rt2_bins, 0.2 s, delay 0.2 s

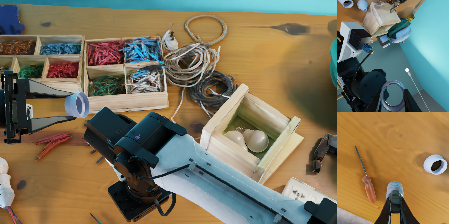R 290 40 86, 3 5 -100, 59 -81 -2, 14. L 376 156 271, 26 -93 -28, 87 10 48, 32. Camera 30 18 792, 55 -3 -84, 1 -100 4

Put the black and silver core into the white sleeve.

0 142 128 169 164 105 150 255 128 128 128 128 128 128 197
